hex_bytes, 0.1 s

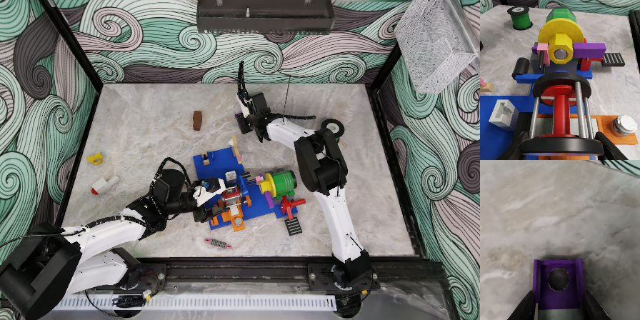R 25 871 652, -31 71 63, 89 -1 45, 43. L -44 781 294, 85 46 27, 29 3 -96, 64. Camera 890, 1 88 48, 100 -1 0

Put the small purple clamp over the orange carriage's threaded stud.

800800800800800800FFF8057CD7F783D7FF80D281
